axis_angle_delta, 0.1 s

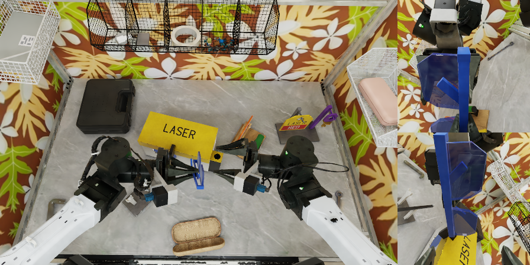R 274 -59 274, 14 99 -7, 66 -4 75, 65. L 241 5 277, 2 -100 -10, -67 6 -74, 7. Camera 66 -2 834, 46 -1 -89, 1 -100 1

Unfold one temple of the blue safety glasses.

right position: 0.1 0.0 0.2; rotation: 0.52 -0.78 -0.36 0.3; gripper: 6.4
left position: 0.1 -0.1 0.6; rotation: -0.52 -0.85 0.02 0.7; gripper: 0.1
